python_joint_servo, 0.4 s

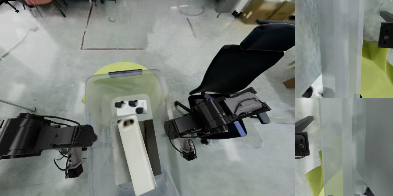R joints 98 69 84 -96 0 -84, -32 -165 976, -4 16 -99, -5 99 16, 22. L joints -96 63 83 -97 -1 85, -8 186 984, 1 -22 -98, 1 98 -22, 23. Camera -66 -1 1473, 40 -14 -90, -16 -98 8
right.servo_j([1.719, 1.196, 1.475, -1.675, -0.002, -1.467])
right.gripper.move(0.022)
left.servo_j([-1.672, 1.091, 1.441, -1.691, -0.019, 1.491])
left.gripper.move(0.023)

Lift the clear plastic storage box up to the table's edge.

right.servo_j([1.215, 1.300, 1.553, -1.664, -0.079, -2.001])
right.gripper.move(0.000)
left.servo_j([-1.124, 1.207, 1.491, -1.667, 0.123, 1.973])
left.gripper.move(0.000)
